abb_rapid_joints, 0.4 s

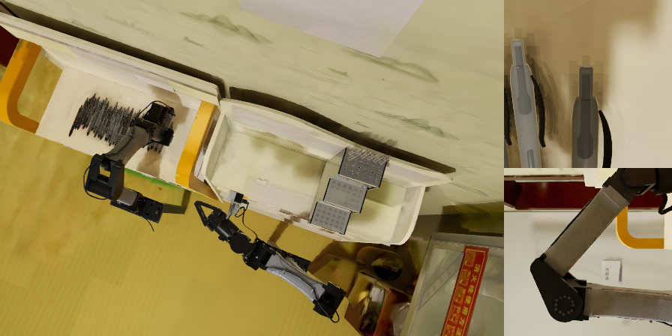R joints 78 52 40 14 10 90, 95 28 343, 37 93 2, 0 2 -100, 45. L joints 0 95 54 -42 4 0, 294 304 29, 11 -6 -99, 0 -100 6, 10. Camera 112 -140 1508, 13 5 -99, 36 -93 0
T_ROB_R: MoveAbsJ [78.2,51.8,39.7,14.1,10.0,89.6], vmax, fine, tool0;
T_ROB_R: g_MoveTo 44.8;
T_ROB_L: MoveAbsJ [0.1,94.6,53.9,-42.0,4.2,-0.5], vmax, fine, tool0;
T_ROB_L: g_MoveTo 10.1;

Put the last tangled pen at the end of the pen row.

T_ROB_R: MoveAbsJ [78.9,51.0,39.2,12.3,11.7,89.2], vmax, fine, tool0;
T_ROB_R: g_MoveTo 45.3;
T_ROB_L: MoveAbsJ [-0.3,97.5,52.2,-37.2,0.7,-2.2], vmax, fine, tool0;
T_ROB_L: g_MoveTo 2.7;
